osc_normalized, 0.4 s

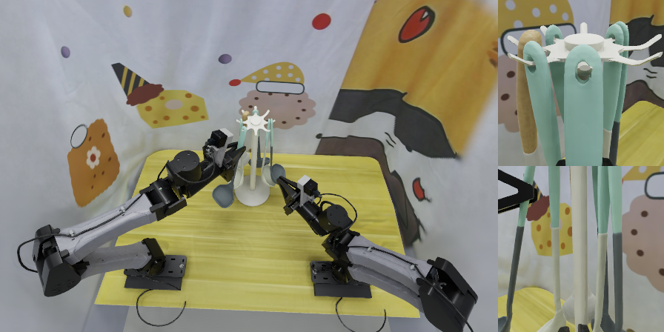R 212 -91 257, 71 68 17, 69 -72 -1, 7. L 261 38 351, 74 -67 -7, -67 -74 -1, 21. Camera -165 0 926, 54 1 -84, 4 -100 1

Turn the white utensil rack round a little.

[0.128, 0.062, -0.013, -0.065, 0.038, 0.036, 1.00, -0.081, 0.069, -0.009, -0.024, -0.027, -0.004, 0.34]
